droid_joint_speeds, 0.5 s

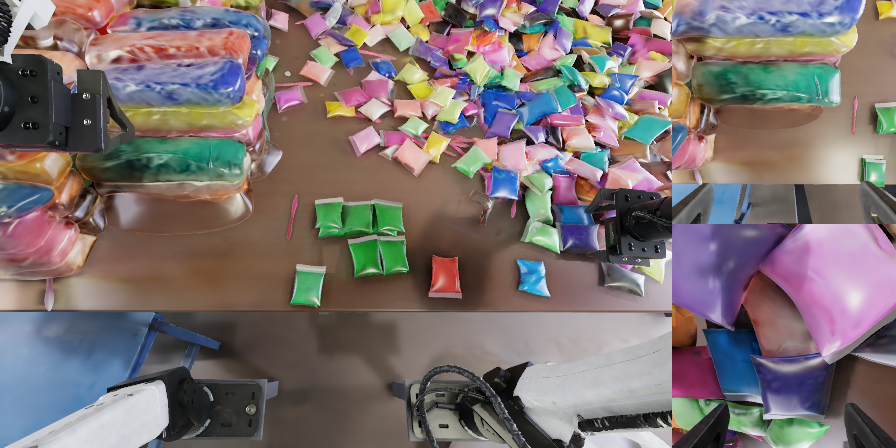R joints -46 105 71 -45 -10 50, 278 -460 46, 25 0 -97, -96 10 -25, 75. L joints 13 77 99 -85 5 12, 273 264 309, 47 2 -88, 0 -100 -2, 94. Camera 53 -1 552, 43 0 -90, 0 -100 0

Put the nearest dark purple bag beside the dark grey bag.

[0.01, 0.06, -0.03, 0.10, 0.00, 0.01, 0.19, 0.00, 0.00, 0.00, 0.00, 0.00, 0.00, 0.00]
